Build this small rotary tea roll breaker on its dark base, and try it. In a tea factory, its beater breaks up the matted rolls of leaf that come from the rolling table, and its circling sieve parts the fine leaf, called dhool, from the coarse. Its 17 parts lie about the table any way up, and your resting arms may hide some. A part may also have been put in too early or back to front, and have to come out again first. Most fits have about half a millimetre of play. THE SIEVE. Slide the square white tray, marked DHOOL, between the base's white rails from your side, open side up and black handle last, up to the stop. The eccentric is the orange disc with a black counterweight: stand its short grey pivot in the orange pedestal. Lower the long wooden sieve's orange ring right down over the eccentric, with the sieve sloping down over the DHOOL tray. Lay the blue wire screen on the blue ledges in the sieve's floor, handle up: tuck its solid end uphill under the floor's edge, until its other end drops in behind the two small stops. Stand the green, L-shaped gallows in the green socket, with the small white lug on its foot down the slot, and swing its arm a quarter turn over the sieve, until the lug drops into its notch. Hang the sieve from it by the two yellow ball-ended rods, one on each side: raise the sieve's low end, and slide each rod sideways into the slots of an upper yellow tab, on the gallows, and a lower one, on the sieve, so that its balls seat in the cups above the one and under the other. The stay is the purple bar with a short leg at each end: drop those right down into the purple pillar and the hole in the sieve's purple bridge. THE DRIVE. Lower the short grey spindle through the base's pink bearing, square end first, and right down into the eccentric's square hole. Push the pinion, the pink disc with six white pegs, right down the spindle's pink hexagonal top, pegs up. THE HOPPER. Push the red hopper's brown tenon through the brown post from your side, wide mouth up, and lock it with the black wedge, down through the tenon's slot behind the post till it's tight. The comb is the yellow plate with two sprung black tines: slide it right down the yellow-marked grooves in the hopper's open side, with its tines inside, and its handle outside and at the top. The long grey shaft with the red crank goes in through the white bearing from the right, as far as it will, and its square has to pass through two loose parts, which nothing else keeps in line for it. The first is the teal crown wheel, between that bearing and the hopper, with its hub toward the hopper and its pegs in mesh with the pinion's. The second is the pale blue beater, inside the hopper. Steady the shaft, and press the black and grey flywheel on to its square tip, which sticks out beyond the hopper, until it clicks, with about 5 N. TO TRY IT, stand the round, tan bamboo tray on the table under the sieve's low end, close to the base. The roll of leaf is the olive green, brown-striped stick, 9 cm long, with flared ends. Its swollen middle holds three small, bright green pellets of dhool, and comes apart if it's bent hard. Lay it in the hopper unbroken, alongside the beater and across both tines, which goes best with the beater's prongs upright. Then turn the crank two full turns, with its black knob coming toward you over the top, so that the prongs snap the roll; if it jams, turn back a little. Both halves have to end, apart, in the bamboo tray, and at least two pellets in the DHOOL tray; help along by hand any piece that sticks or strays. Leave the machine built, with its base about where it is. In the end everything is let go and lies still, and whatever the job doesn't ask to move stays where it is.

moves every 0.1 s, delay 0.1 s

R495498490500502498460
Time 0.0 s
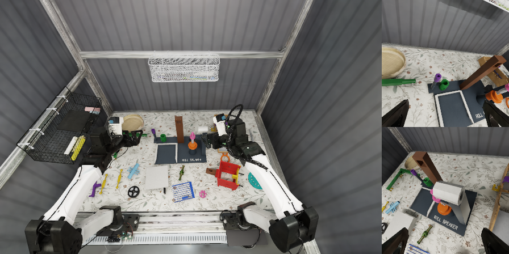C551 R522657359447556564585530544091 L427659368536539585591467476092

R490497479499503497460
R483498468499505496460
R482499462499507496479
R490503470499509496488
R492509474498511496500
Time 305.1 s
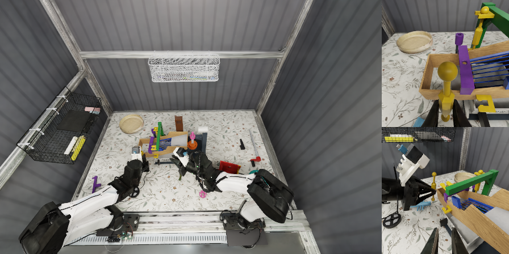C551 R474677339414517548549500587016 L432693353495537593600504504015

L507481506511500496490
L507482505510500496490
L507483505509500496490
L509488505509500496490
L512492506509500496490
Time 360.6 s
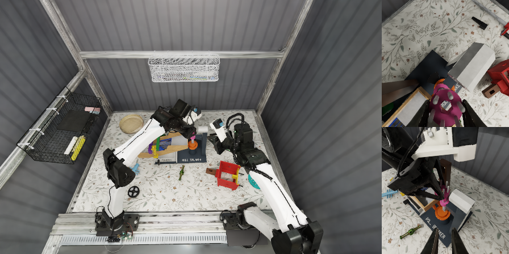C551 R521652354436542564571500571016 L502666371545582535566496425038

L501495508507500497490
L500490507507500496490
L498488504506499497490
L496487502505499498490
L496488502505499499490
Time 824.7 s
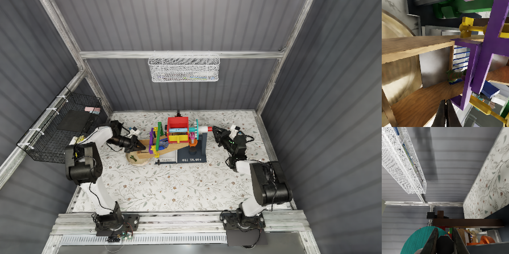C551 R531670383446499584500600501017 L433697364576564505564423505000

hold
hold
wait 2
L503502503500500501500
L507504506500500503500
L510506509499500504500
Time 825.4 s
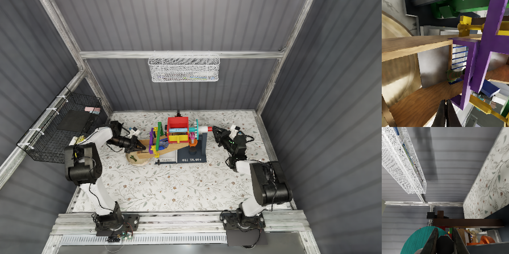C551 R531670383446499584500600501017 L433697364577564506564423504000

L512508511498500505500
L512509512498499506500
L510511514498499507500
L507513514498498506500
L506513512498498505500
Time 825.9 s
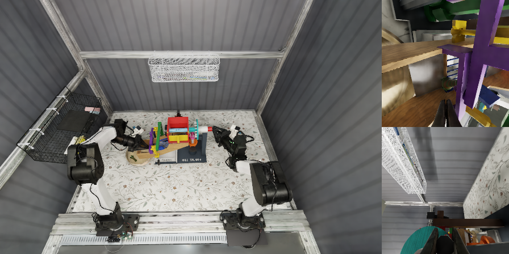C551 R531670383446499584500600501017 L438697366575566506566425502000

L505516510497498504500
L505517508497498504500
L505518506496499503500
L505519505496499503500
L507520503495499502500
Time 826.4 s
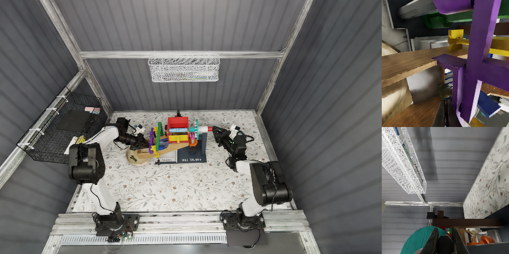C551 R531670383446499584500600501017 L440698368573567508568426501000

L508521502495499502500
L507519501495499502500
L505518501495499502500
L504516501495499502500
L504515501495500502500
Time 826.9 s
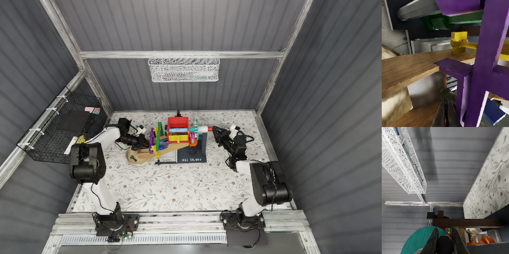C551 R531670383446499584500600501017 L441699369573568508568427501000

L504515500495500502500
L504515500495500502500
L502512501496499502500
L499506502
L497502502
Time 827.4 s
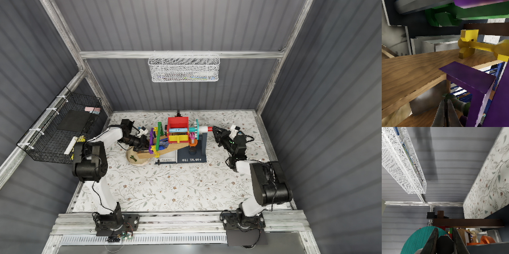C551 R531670383446499584500600501017 L442703369572569505569427504000

L498500502
L498500501
hold
hold
hold
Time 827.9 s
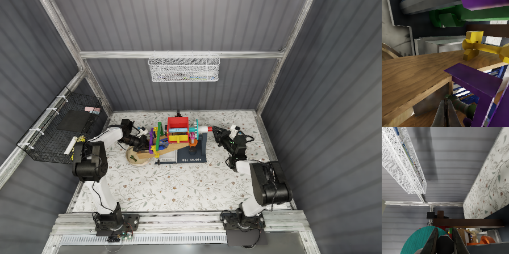C551 R531670383446499584500600501017 L442703369571570505570428505000

hold
L501500501
L503502500
L504503499
L504504497
L505504493500501499500
L505505490
L504503489
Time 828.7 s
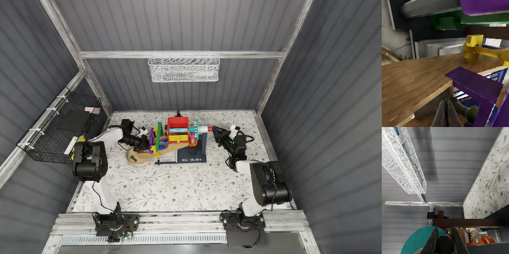C551 R531670383446499584500600501017 L442704369571570506570428505000

L504500488500502500500
L504500486
L504501484
L504501484
L503499488
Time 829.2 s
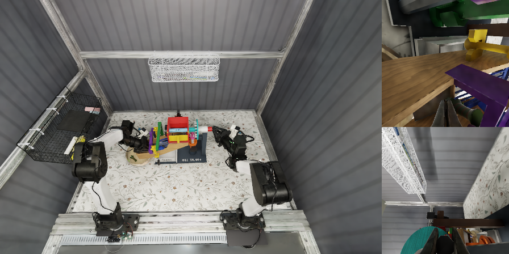C551 R531670383446499584500600501017 L443705368572570507569428504000

L503498489
L503498489
L503498489
L503498489
L503498490
L502499492
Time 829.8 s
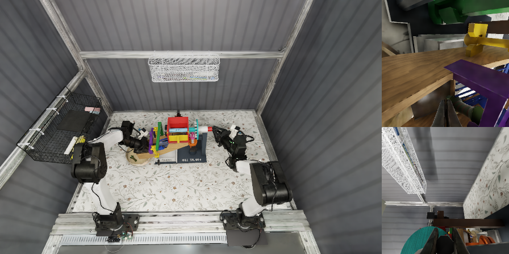C551 R531670383446499584500600501017 L443705367571570507570428502000

L502500492
L502500493
L501501495
L501501495
L501501495
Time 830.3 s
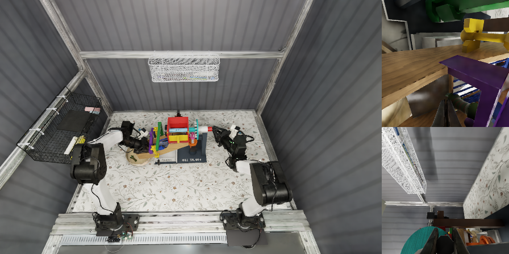C551 R531670383446499584500600501017 L443704366571570507570428502000

L501501496
L500501498
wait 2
L499498502501500497500
L499496503501500495500
L499495504502500493500
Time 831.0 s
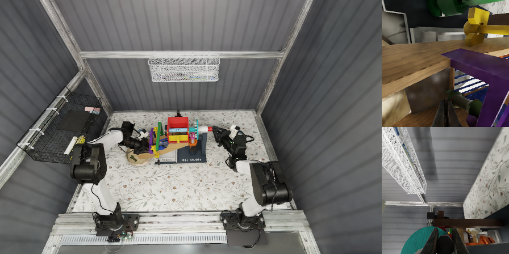C551 R531670383446499584500600501017 L443704365572569505569428503000

L499494505502500492500
L499494506502501491500
L500494508503501491500
L501496509503501493500
L500497510504500495500
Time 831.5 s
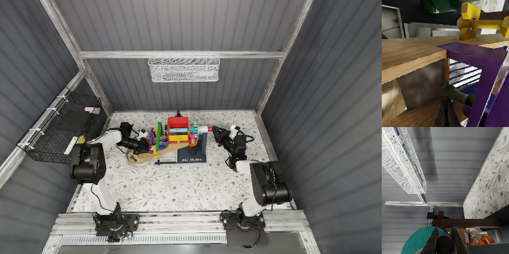C551 R531670383446499584500600501017 L443702364577564504564423505000

L500498510504500496500
L500498510504500496500
L500498510504500497500
L500499510504500497500
L500499510504500497500
L500499510504500498500
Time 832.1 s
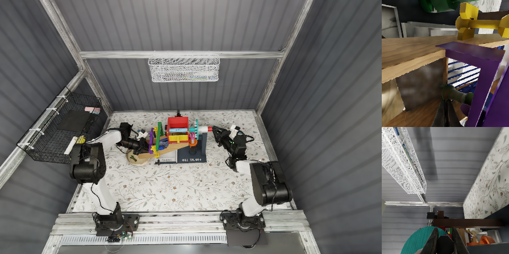C551 R531670383446499584500600501017 L444702364578562504562422505000

L500499510504500499500
L499499509504500500500
L499499508504500501500
L499499507504500501500
L499499507504500501500
